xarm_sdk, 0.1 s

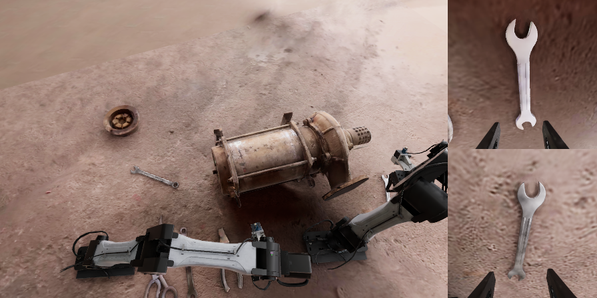R 152 -629 62, -1 2 -100, -11 -99 -1, 55. L -59 -135 46, 3 -15 -99, 15 -98 15, 46. Camera -109 -7 864, 50 -2 -86, -6 -100 -1
right.set_servo_cartesian([151.9, -628.9, 61.5, -179.2, 0.9, -6.2])
right.set_gripper_position(498)
left.set_servo_cartesian([-59.4, -135.5, 45.8, 171.4, -0.4, 8.8])
left.set_gripper_position(416)

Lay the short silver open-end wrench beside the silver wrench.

right.set_servo_cartesian([154.0, -631.3, 47.8, -180.0, 0.1, -11.4])
right.set_gripper_position(508)
left.set_servo_cartesian([-56.4, -117.0, 95.2, 169.4, -1.2, -0.5])
left.set_gripper_position(430)
